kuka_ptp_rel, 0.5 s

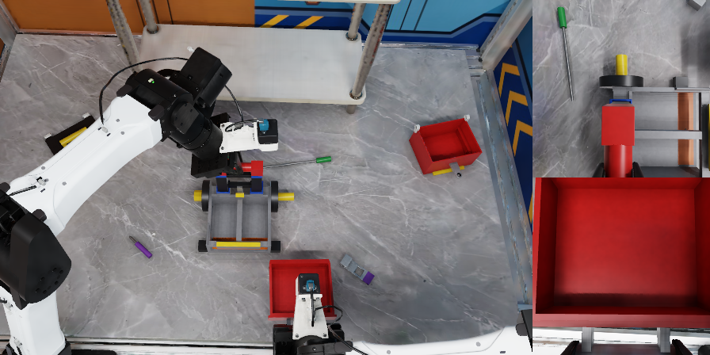R joints 94 71 47 -66 27 91, 63 -116 88, 45 2 -89, 5 -100 0, 60. L joints -34 113 106 -65 23 51, 331 4 160, 1 -47 -88, -100 -3 1, 16. Camera -43 -40 890, 43 -1 -90, 2 -100 2

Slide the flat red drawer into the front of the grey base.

R: PTP_REL {A1 2.85, A2 12.74, A3 9.84, A4 1.01, A5 -0.01, A6 3.13}
R: GRIP(48.6)
L: PTP_REL {A1 0.00, A2 0.02, A3 0.03, A4 -0.04, A5 0.01, A6 0.07}
L: GRIP(1.4)
